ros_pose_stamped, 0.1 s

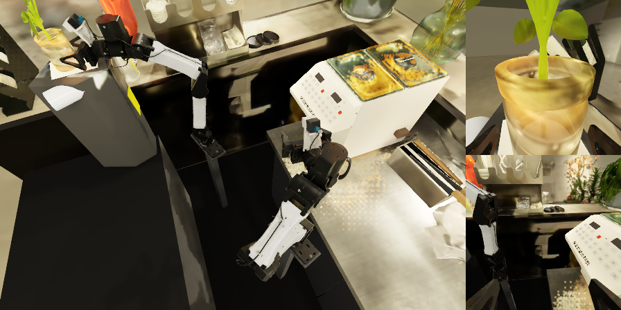R 110 -152 443, 41 91 -9, 91 -41 0, 94. L -316 524 579, -83 56 3, 56 83 -1, 94. Camera -306 -462 1058, 28 49 -82, 80 -60 -8
right_pose: {position: {x: 0.1096, y: -0.1520, z: 0.4430}, orientation: {x: -0.620, y: -0.399, z: -0.567, w: 0.367}}
right_gripper: {position: 0.0939}
left_pose: {position: {x: -0.3156, y: 0.5244, z: 0.5793}, orientation: {x: -0.205, y: -0.667, z: -0.206, w: 0.686}}
left_gripper: {position: 0.0942}

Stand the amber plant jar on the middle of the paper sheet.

right_pose: {position: {x: 0.1096, y: -0.1520, z: 0.4431}, orientation: {x: -0.620, y: -0.399, z: -0.567, w: 0.367}}
right_gripper: {position: 0.0946}
left_pose: {position: {x: -0.2746, y: 0.4971, z: 0.5736}, orientation: {x: -0.210, y: -0.681, z: -0.201, w: 0.672}}
